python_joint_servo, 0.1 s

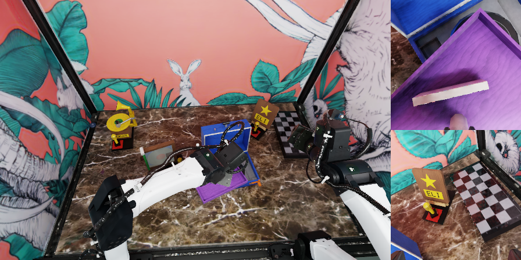R joints 6 53 57 -34 20 28, 308 -330 289, 83 -27 -48, -42 -88 -23, 77. L joints -60 104 88 -51 -17 -35, 257 -41 148, 43 -18 -88, -38 -93 0, 16. Camera -86 54 827, 63 -3 -78, -6 -100 -1
right.servo_j([0.108, 0.933, 0.994, -0.594, 0.355, 0.492])
right.gripper.move(0.077)
left.servo_j([-1.041, 1.814, 1.532, -0.887, -0.300, -0.604])
left.gripper.move(0.016)

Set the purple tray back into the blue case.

right.gripper.move(0.078)
left.servo_j([-0.999, 1.940, 1.681, -0.801, -0.232, -0.437])
left.gripper.move(0.000)
